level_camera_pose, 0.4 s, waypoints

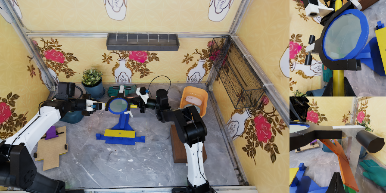R -68 729 584, -98 4 20, 20 -3 98, 0. L -208 666 506, 73 54 42, -5 65 -76, 16. Camera 902, 1 76 65, 100 -1 0
R483682396402504520520497598000 L448666376573554542495565424016

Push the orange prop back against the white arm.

R484683398403505523523499597000 L448668376572555541495564423009
